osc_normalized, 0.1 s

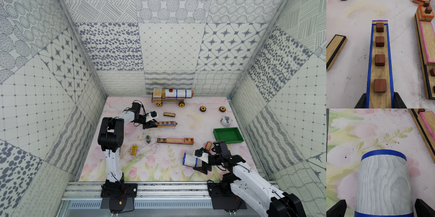R 145 -147 58, 17 73 -66, 97 -24 -1, 87. L 407 106 70, 5 -83 -55, -100 -6 0, 31. Camera -112 59 894, 63 -1 -78, -1 -100 0

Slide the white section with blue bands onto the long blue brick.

[0.003, 0.010, -0.023, -0.004, 0.007, -0.003, -0.99, 0.000, 0.000, 0.000, 0.000, 0.000, 0.000, 1.00]
